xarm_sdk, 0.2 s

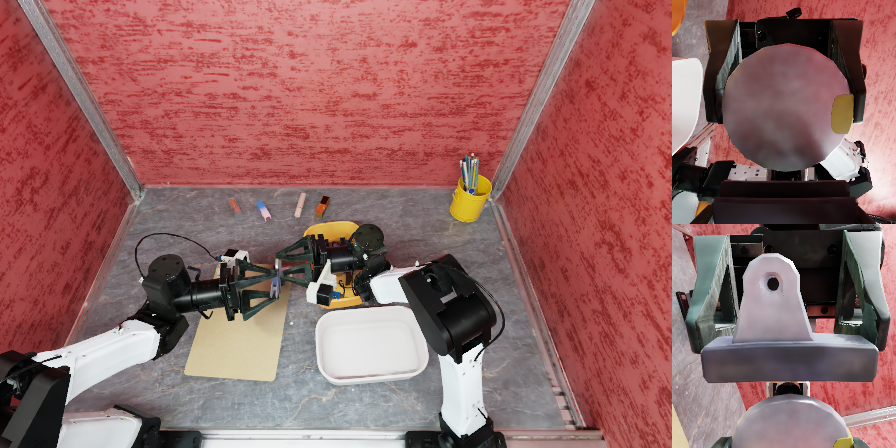R 310 45 215, -15 99 4, 25 0 97, 50. L 253 65 229, 20 -98 -5, 24 0 97, 58. Camera -128 -62 888, 63 0 -77, 0 -100 0
right.set_servo_cartesian([310.1, 44.6, 215.4, 87.5, -14.1, -170.6])
right.set_gripper_position(468)
left.set_servo_cartesian([253.2, 65.0, 229.0, 93.1, 13.8, 12.3])
left.set_gripper_position(544)

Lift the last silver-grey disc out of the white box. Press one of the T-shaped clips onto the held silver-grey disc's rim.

right.set_servo_cartesian([307.2, 45.8, 218.4, 86.8, -14.3, -169.9])
right.set_gripper_position(407)
left.set_servo_cartesian([255.4, 65.9, 230.2, 93.0, 12.7, 13.2])
left.set_gripper_position(163)
